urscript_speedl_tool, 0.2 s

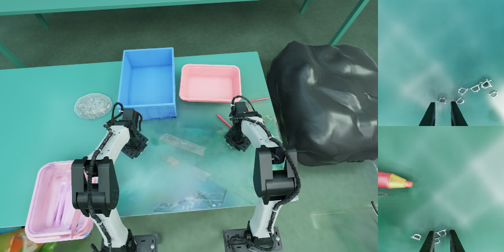R 185 886 335, 0 100 -1, 78 0 -63, 18. L -238 880 310, 1 100 0, 57 -1 82, 18. Camera 899, -2 90 44, 100 2 0

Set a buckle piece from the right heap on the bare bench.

speedl(in_tool([-0.006, 0.007, -0.010, -0.02, -0.01, 0.03]), a=5) # right
rq_move(207) # right
speedl(in_tool([0.000, 0.000, 0.000, 0.00, 0.00, 0.00]), a=5) # left
rq_move(206) # left
